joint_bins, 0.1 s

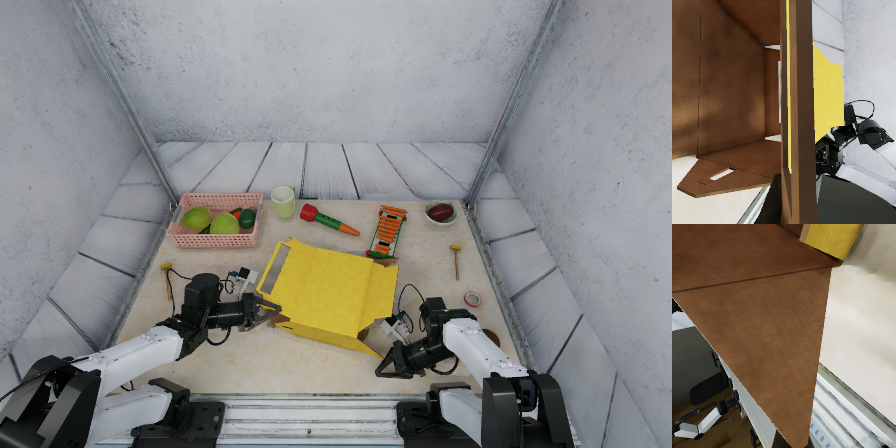R joints 4 64 24 -62 -52 -13, 87 -165 85, -17 78 -60, 10 -60 -80, 0. L joints -20 65 18 17 49 -54, 218 90 139, 27 -90 -33, -10 -37 92, 2. Camera -145 -56 875, 66 0 -75, 0 -100 1

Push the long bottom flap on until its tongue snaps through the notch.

121 148 133 126 120 112 0 128 128 128 128 128 128 0
